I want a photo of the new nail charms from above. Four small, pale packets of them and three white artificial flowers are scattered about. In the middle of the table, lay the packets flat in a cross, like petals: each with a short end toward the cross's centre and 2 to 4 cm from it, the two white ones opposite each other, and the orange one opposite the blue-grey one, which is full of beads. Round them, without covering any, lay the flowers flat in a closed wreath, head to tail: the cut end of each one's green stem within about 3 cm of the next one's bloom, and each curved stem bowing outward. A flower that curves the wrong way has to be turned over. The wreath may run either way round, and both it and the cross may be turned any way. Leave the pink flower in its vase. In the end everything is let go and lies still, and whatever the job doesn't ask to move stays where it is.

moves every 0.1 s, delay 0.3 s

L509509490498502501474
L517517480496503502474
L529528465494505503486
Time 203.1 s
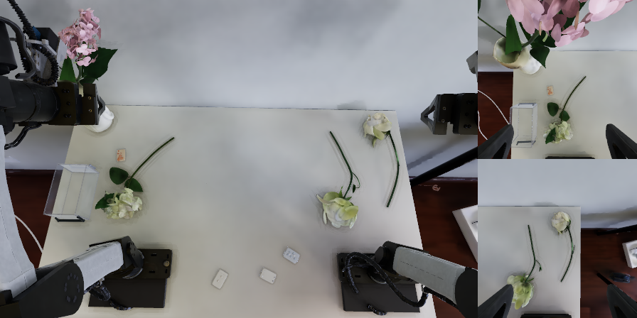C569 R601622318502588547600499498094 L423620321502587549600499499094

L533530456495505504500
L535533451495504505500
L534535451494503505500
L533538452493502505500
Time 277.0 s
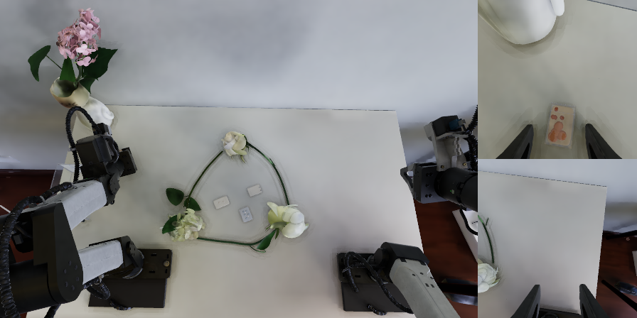C569 R589640297494585552599500512039 L414696325483577561596499529053

L501502498
L501502498
L501502498
L501502498
L501502498
L501502498
L501502498
L501502498
L501502498
L501502498
L501502498
L501502498
L501502498
L501502498499500499460
L500502498499500499460
L501502498499500499477
L501501499499500499487
L501501499499500499487
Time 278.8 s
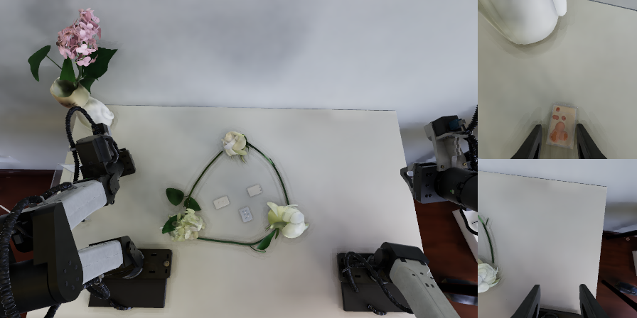C569 R589640297494585552599500512039 L414697324482577561596500529026

L501501499499500499487
L502501499
L502501499
L501501499
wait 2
L503490498
L505479495500499500490
L520469490
L533461490503498501490
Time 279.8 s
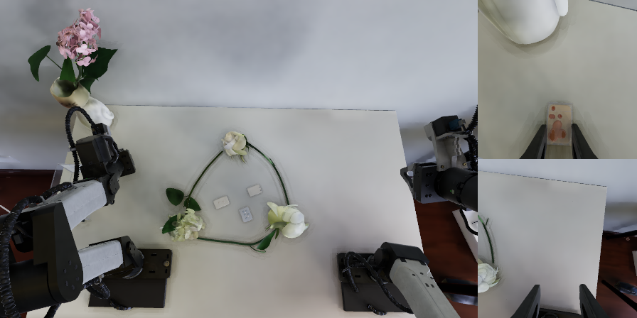C569 R589640297494585552599500512039 L414696324482577561595499530025

L550461492505497503490
L557466491506493503490
L561472489506489503490
L560474489507485503490
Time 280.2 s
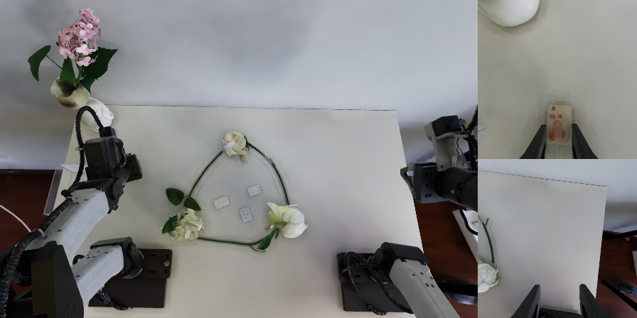C569 R589640297494585552599500512039 L427691318487581557597498525025

L559472492510482502490
L561473493511481502490
L562474493512481500490
L565474493513482499490
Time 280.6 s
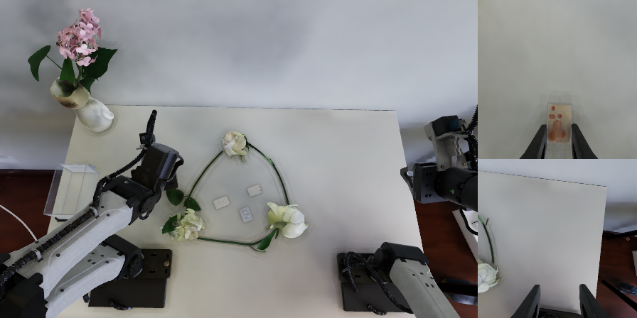C569 R589640297494585552599500512039 L452688310486584553598503521025

L565477494512483498490
L564480493511485498490
L553494499510487498490
L542506503510489499490
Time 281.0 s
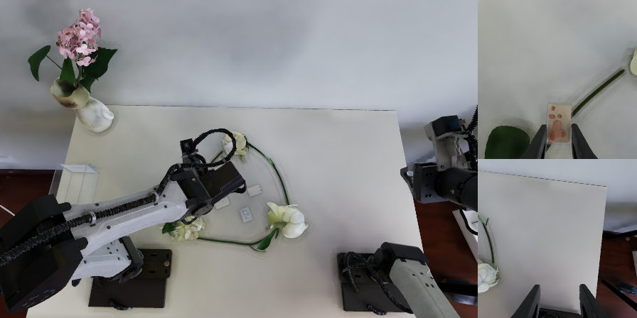C569 R589640297494585552599500512039 L477685304479582553595505530025

L524519509509492500490
L516524513508495500490
L512518514509497498490
L516511515509499495490
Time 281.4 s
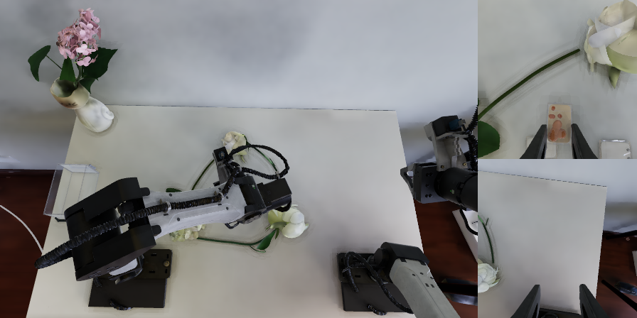C569 R589640297494585552599500512039 L492690302473581552591505540025

L515502514510500495490
L513497513509501495490
L512497511508501496490
L511497510507502496490
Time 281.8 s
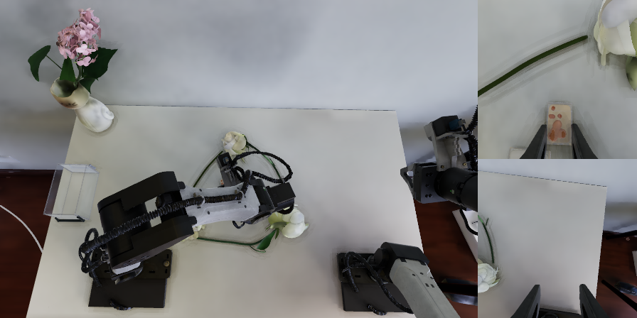C569 R589640297494585552599500512039 L492696302469580552590507543025

L510497510507502497490
L510497509506502497490
L507496508506501498490
L504496506504501499490
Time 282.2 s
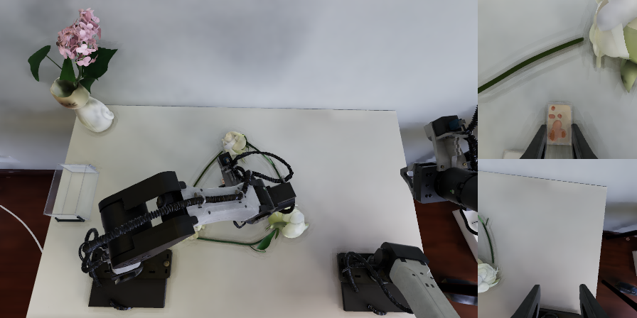C569 R589640297494585552599500512039 L494696303471579553590504543025

L502497504503501500490
L501498502
hold
hold
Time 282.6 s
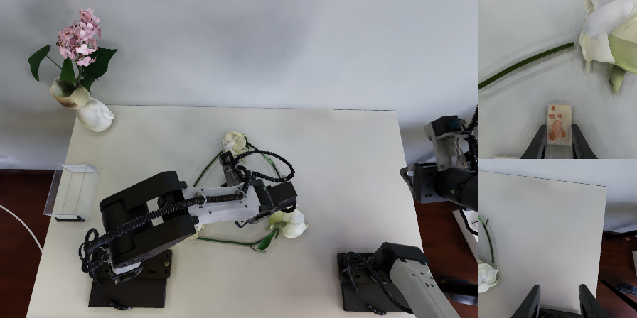C569 R589640297494585552599500512039 L495696305473578557590500543025

hold
hold
L500501500
L500502500
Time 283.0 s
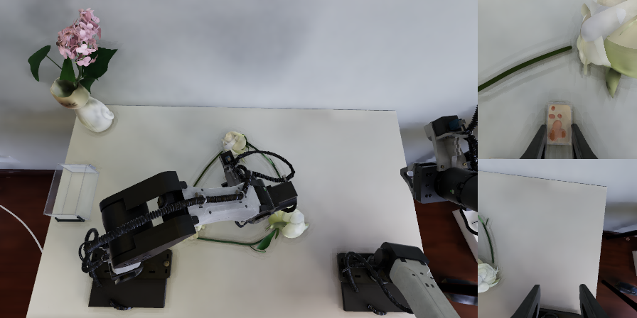C569 R589640297494585552599500512039 L495695306473577558590500543025

L500502500499500501521
L500502499499500500521
L500501500500500500515
hold
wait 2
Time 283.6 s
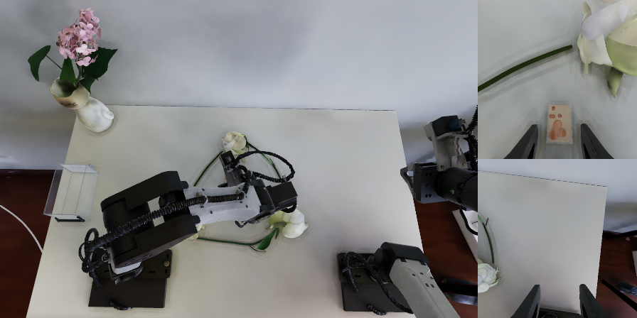C569 R589640297494585552599500512039 L495696306472577558590500543044

L500492500
L500485500
L498474498499502500500
L495465496498503500500
L483451493497507499500
L473443491495510498500
L454444489493514500500
L438451488491515503500
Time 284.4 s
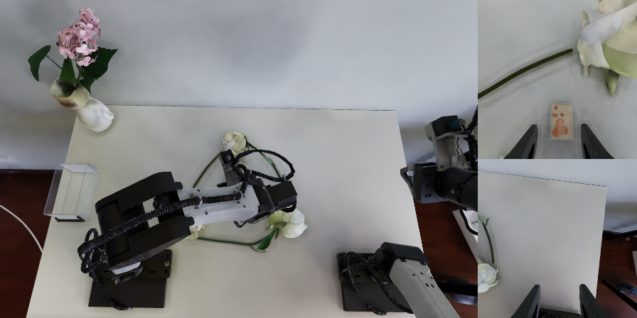C569 R589640297494585552599500512039 L495690305474577558592500540044

L430459488490517505500
L431462487489520505500
L432463486489522504500
L434464485489523504500
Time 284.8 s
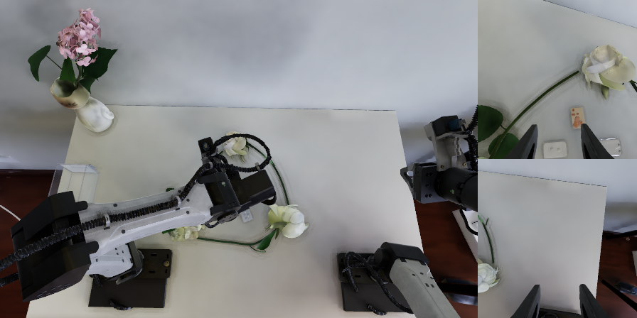C569 R589640297494585552599500512039 L480671305484578560596497529044

L437466483490525504500
L440468482490527504500
L446466482490529503500
L454460485493532500500
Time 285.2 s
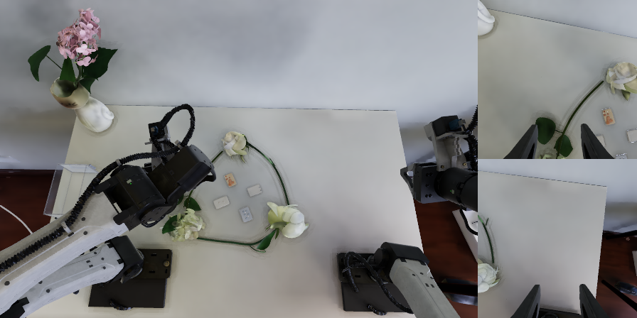C569 R589640297494585552599500512039 L456656304491581558598498518044

L469463487495534497500
L481468489498535496500
L504478492500532494500
L518486497502527494500
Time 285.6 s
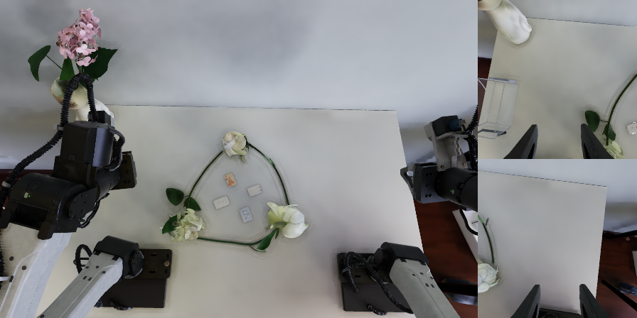C569 R589640297494585552599500512039 L430645301491585551599504511044

L524491500504521494500
L519490501505513494500
L515489502506508494500
L514489503506506495500
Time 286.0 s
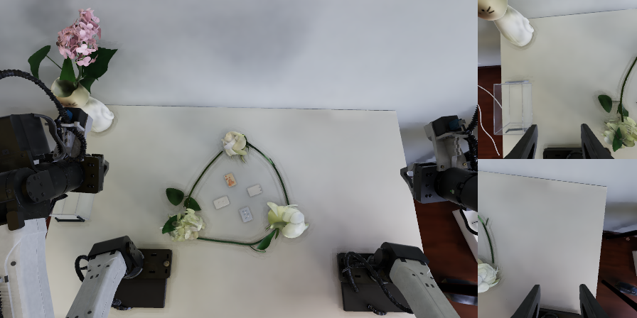C569 R589640297494585552599500512039 L427642298502588547599503490044

L511490503506504495500
L508492503504503496500
L505495502503501497500
L503497502
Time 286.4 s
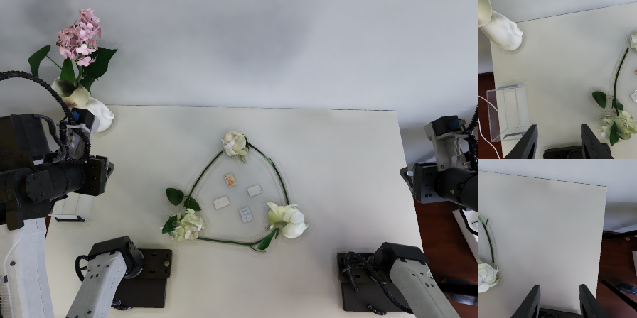C569 R589640297494585552599500512039 L429642299507587549599501484044

hold
hold
hold
hold
